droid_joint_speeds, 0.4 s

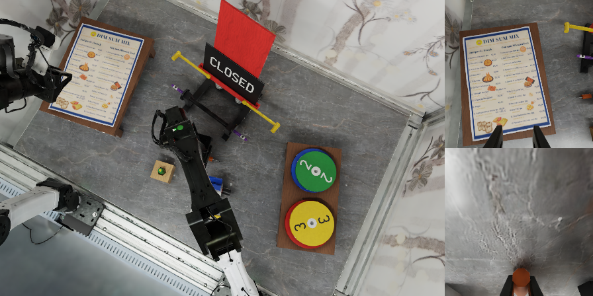R joints 49 140 117 -74 14 -49, 312 2 21, 8 -27 -96, 98 18 3, 15. L joints 17 73 84 -67 11 12, 299 370 294, 58 1 -82, 2 -100 0, 29. Camera 203 -118 1022, 16 9 -98, 46 -89 -1

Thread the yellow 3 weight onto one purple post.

[0.00, -0.01, -0.01, 0.01, 0.01, 0.01, 0.69, 0.00, 0.00, 0.00, 0.00, -0.01, 0.00, 0.68]
